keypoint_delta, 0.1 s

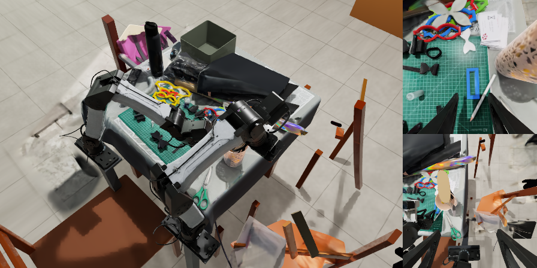R 180 749 508, 30 88 36, 74 2 -67, 95. L 14 991 671, 41 84 36, 67 0 -75, 52. Camera 1060, 0 81 59, 100 0 0

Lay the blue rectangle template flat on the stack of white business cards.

L504501497498497511502495503
